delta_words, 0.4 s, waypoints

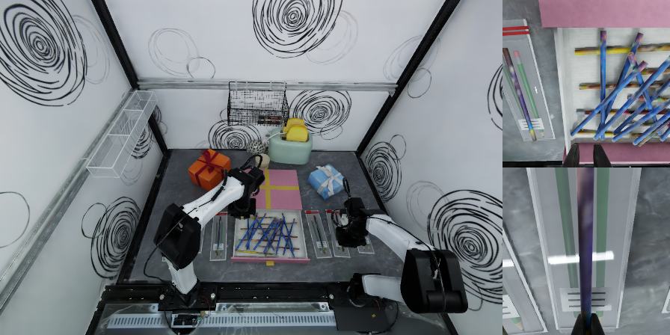R 401 848 304, 0 100 1, 100 0 -7, 6. L -19 753 375, 0 100 0, 100 0 -2, 11. Camera 884, 2 77 64, 100 -2 0

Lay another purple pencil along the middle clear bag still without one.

R down 9 near 4 tipnear 1 close 6 L right 0 tipaway 0 close 1
